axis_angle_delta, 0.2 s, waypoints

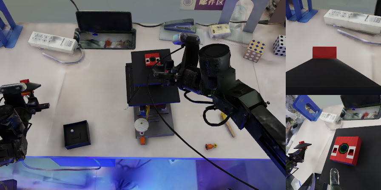R 386 -36 302, 59 68 -44, 38 -71 -60, 17. L 437 398 88, 93 15 -33, 15 -99 -1, 32. Camera 0 -2 862, 48 1 -88, -1 -100 -1

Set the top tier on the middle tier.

right position: -0.5 0.3 -0.5; rotation: 0.31 0.88 -0.36 7.9; gripper: 2.6
left position: 0.2 -0.7 3.2; rotation: 0.66 0.42 -0.62 2.3; gripper: 2.1
